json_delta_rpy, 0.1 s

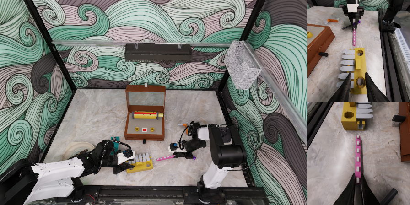R 198 -181 20, -14 65 -75, 98 20 -1, 11. L 135 54 71, 15 -80 -58, -98 -18 0, 33. Camera -172 -52 900, 66 0 -75, 0 -100 1

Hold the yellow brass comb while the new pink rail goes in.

{"right": {"position": {"x": 0.2, "y": 0.4, "z": -0.4}, "grip": 0.00}}
